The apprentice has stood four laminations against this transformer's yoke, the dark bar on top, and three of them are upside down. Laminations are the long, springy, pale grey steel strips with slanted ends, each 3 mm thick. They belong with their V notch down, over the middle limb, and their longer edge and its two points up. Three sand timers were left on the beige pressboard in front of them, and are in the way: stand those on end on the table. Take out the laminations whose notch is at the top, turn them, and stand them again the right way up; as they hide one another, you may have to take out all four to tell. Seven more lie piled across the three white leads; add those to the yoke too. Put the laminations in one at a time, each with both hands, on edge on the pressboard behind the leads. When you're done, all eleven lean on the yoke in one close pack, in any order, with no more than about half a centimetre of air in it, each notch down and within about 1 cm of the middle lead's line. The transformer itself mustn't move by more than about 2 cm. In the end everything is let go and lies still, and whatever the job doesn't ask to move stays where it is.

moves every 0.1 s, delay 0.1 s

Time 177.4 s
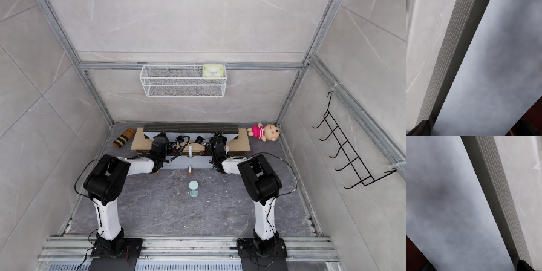C549 R517695414501531595536411528072 L445691412501535594538586467072

R500494510503500502500 L499495507503499499500
R500494510503500502500 L499495507503499499500
R500495508503500502500 L499495506
R500495505503501502500 L499495504
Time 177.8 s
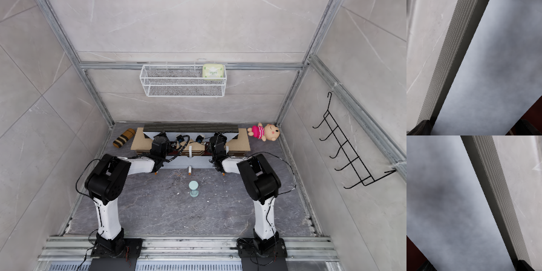C549 R517694416501530595536411528072 L445691413501534594539587468072

R500495503502501502500 L499495503
R500495502 L499496502
R500495502 L499496501
R500495501 L500496501
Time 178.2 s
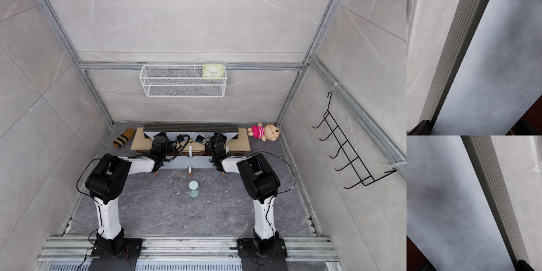C549 R517694417501529596537411527072 L444691414501533594538587469072

R500495501 L500496501
R501496501 L500496501
R500495501 L500496501
R500496501 L500497501
R500496501 L500497500
R501496501 L500497500
R501496500 L500497500
R501497500 L500498500
R501497500 L500498500
R501497500 L500498500
R501497500 L500498500
R501497500 L500498500
R501497500
R500497500
R500497500501500501518 L500498500500500499518
R500497500501500501518 L500498500500500499518
R499499499500497493511 L501500499500503506511
